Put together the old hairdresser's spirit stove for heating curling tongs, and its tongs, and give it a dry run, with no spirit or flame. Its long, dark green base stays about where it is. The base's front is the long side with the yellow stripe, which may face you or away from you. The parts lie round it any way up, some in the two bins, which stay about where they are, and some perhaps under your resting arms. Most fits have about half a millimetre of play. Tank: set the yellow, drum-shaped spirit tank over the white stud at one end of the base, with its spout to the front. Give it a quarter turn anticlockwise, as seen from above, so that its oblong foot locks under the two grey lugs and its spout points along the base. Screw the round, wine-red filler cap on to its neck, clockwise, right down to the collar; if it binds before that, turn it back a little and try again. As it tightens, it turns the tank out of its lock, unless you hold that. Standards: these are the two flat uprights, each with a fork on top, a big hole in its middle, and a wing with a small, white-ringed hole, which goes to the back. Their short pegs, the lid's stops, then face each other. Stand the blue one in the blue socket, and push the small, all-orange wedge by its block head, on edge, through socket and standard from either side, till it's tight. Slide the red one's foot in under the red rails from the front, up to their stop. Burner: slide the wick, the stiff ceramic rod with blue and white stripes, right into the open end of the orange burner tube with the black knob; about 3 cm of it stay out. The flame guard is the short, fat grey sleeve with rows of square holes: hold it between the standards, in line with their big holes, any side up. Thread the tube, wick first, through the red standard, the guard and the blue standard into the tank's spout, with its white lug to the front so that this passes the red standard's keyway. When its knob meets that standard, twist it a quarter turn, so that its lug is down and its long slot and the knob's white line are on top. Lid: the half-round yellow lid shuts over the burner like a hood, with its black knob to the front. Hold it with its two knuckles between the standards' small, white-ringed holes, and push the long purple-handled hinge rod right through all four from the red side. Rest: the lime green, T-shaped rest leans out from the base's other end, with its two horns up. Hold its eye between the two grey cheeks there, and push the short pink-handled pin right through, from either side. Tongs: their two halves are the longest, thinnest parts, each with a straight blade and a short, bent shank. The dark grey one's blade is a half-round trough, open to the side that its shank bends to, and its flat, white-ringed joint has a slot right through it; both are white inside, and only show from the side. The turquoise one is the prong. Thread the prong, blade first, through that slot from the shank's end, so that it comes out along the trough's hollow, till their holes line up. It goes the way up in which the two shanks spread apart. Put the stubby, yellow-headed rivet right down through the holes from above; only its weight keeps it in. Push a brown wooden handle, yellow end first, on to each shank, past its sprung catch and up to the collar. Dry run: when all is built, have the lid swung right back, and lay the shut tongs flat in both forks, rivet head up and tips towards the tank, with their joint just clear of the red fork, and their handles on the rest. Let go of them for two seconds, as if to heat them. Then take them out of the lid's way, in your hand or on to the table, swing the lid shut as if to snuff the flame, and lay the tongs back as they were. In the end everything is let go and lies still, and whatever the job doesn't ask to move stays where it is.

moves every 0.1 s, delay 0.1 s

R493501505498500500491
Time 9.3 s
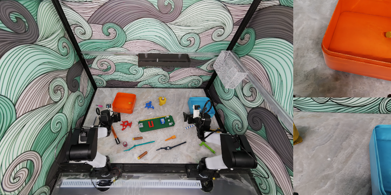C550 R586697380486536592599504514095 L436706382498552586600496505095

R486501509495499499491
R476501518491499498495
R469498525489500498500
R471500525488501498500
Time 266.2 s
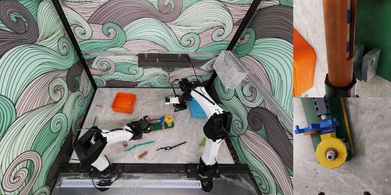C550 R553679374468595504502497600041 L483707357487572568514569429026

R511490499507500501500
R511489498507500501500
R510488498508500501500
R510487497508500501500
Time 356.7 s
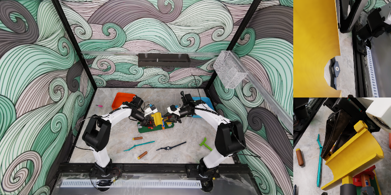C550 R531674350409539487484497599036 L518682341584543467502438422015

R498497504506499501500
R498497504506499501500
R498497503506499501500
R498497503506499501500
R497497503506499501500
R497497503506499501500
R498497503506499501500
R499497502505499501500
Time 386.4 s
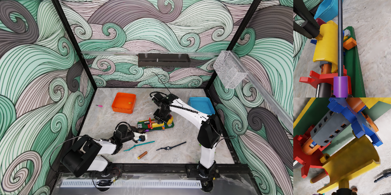C550 R523690352482598496582513445016 L502699341585530544512569429013

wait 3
R501501499
R501502498500499499490
R500502498
R500502499
R501502499
R501502499
R500502499
R500502499
R500502498
R501502499
R501502499
R501502499
R500502499
R501502499
hold
hold
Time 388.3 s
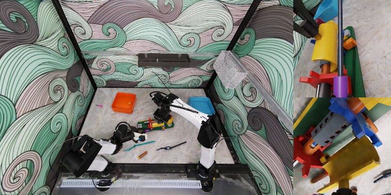C550 R524690352483598497583513445016 L502699341585530544512569429013

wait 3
L493498500500499500490
L486496500500498501490
L472492498500497502490
L462489499500496504490
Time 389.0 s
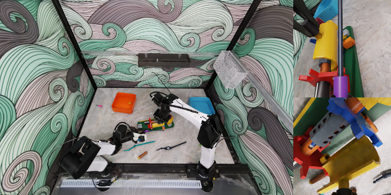C550 R524691352483598497583512445016 L500698341585529544513569429013

L466495497499497505490
L465505493496498507490
L462512491493499509490
L459510492494498509490
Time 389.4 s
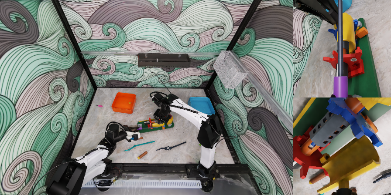C550 R524691352483598497583512445016 L488692342581529551517572432013

L460510492495497510490
L461511493494497510490
L465511494495497510490
L470519498495495511490
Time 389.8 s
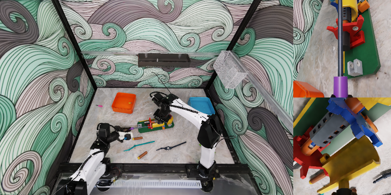C550 R524691352483598497583512445016 L474694343573537558517572432013

L478525500495495512490
L485522501497496510490
L492523504497494509490
L498523506499494508490
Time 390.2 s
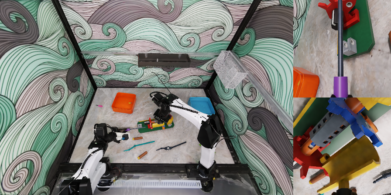C550 R524691352483598497583512445016 L468700343567545559514570430013

L502521508499494507490
L501515510501493506490
L500506513503493504490
L501501512503493503490
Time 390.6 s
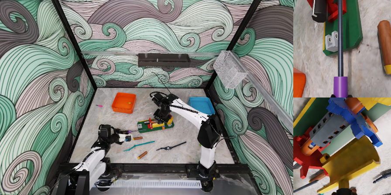C550 R524691352483598497583512445016 L470708343563552558511568427013

L502498511503494502490
L503498510503495501490
L501499509502495501490
L501499508502496501490
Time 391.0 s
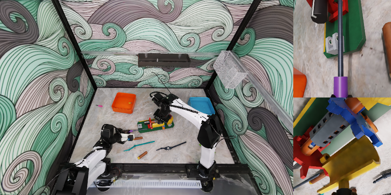C550 R524691352483598497583512445016 L472708344561551560512569429013

L501498507502496501490
L500498506502496501490
L498497506502497501490
L496498505501497501490
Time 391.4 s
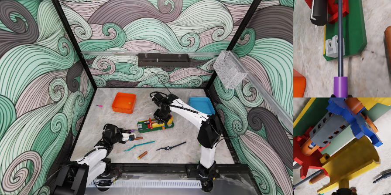C550 R524691352483598497583512445016 L474708345561552560512569429013

L496499504501497501490
L496498504501497501490
L496498504501497501490
L497498504
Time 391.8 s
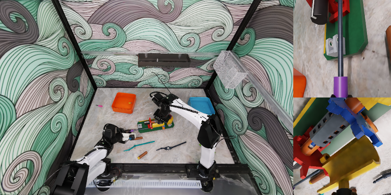C550 R524691352483598497583512445016 L473709345560552561513569429013

L498498503
L499498503
L500498502
L500497502
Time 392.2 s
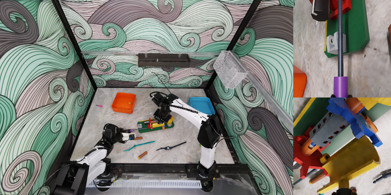C550 R524691352483598497583512445016 L473709346558552562513569429013

L500497501
L500498501
L501498500
hold
hold
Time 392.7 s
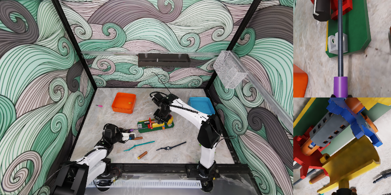C550 R524691352483598497583512445016 L473708346558552563513570430013

L503499502
L506498503
L507498503500499500490
L508497504501498501490
L507497506501497501490
L506497507501497501490
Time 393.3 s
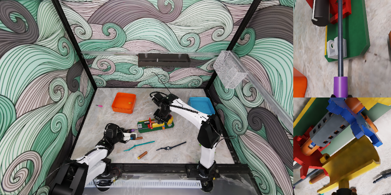C550 R524691352483598497583512445016 L475708346559552562513570429013

L502497506501497501490
L501497505
L500497504
L500497503
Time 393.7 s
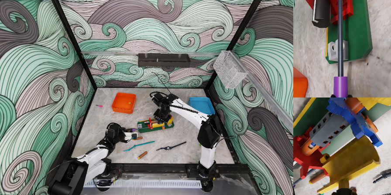C550 R524691352483598497583512445016 L476708347557553563513570429013

L501497503
L501497503
L501497502
L501498502
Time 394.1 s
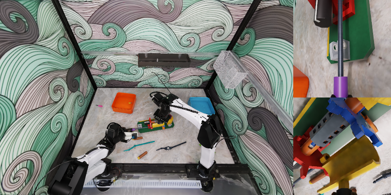C550 R524691352483598497583512445016 L476708347556553564514570430013

L500500500
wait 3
L501501500499500500507
L502501500
L505501500
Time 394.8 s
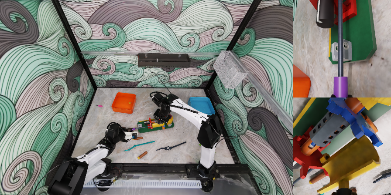C550 R524691352483598497583512445016 L476707347556552564514570430013

L506500501
L507499502
L507498503
L507499503
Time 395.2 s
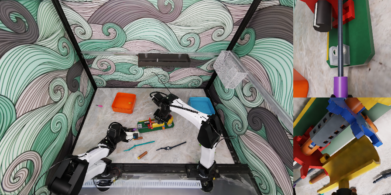C550 R524691352483598497583512445016 L478708347556553563513570430013

L507499502
L508500502
L507500502
L507500502
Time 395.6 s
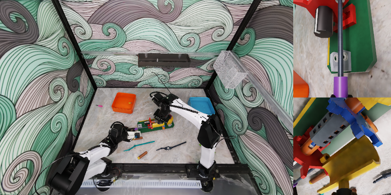C550 R524691352483598497583512445016 L481707348556553564514570430013

L507500501
L507501501
L507501501499500499500
L508501502
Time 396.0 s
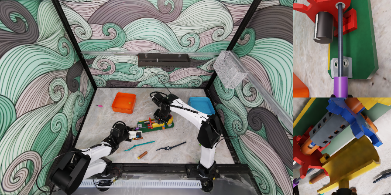C550 R524691352483598497583512445016 L483707349556553564514570430013

L507500501
L508500501
L508500501
L508500502
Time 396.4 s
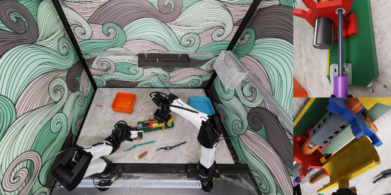C550 R524691352483598497583512445016 L486708349557553563514569429013

L508500502
L508500501
L507500501
L507500501
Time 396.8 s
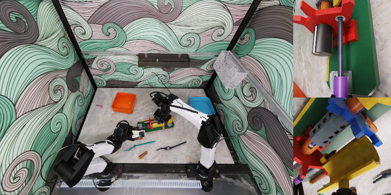C550 R524691352483598496583512445016 L488708350557553563514569429013

L508500502
L508500502
L508500502
L508500501
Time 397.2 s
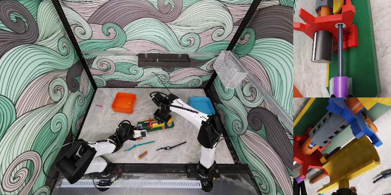C550 R524691352483598496583512445016 L491708350557553563514569429014

L507500501
L507500501
L508500502
L508500502
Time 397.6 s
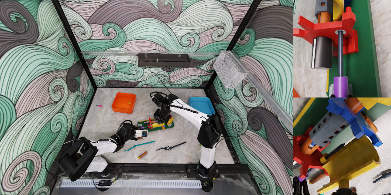C550 R524691352483598496583512445016 L493708351557553563514569429014

L508500502
L508500501
L507500501
L508500502
